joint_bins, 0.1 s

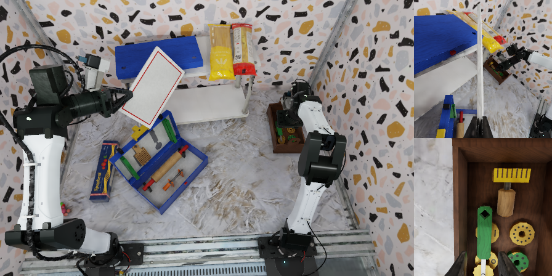R joints -10 121 100 -52 -6 -7, 473 -370 81, 32 5 -95, -4 -100 -6, 35. L joints 1 86 110 -57 51 3, 350 181 439, 54 -78 -33, -67 -63 39, 5. Camera -121 -12 949, 53 -3 -85, -5 -100 0

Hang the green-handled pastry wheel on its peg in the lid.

128 130 127 132 128 128 95 128 128 128 128 128 128 0
